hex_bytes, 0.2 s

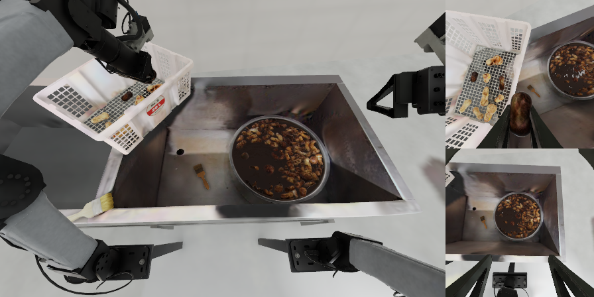R 338 234 223, 0 87 50, 100 -3 4, 90. L -218 329 416, 14 85 51, 95 4 -32, 27. Camera 564, 1 88 47, 100 -1 0

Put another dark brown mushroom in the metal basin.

80080080080080080006C739A8194473B7B4889B8F
